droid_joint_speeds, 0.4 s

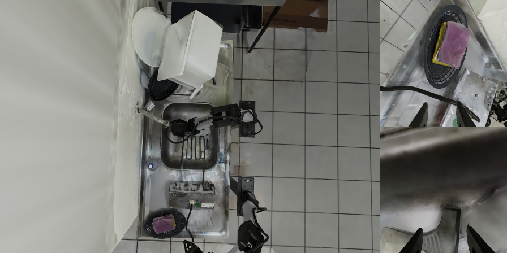R joints 13 122 59 5 6 22, 447 -147 72, 54 2 -84, -15 -98 -12, 50. L joints 49 110 92 -63 42 6, 341 455 274, 58 -34 -74, 43 -65 63, 32. Camera 345 -62 1480, 0 -8 -100, -100 -4 0

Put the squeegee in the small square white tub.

[-0.01, 0.20, -0.03, 0.32, 0.04, 0.00, 0.45, 0.00, 0.00, 0.00, 0.00, 0.00, 0.00, 0.65]
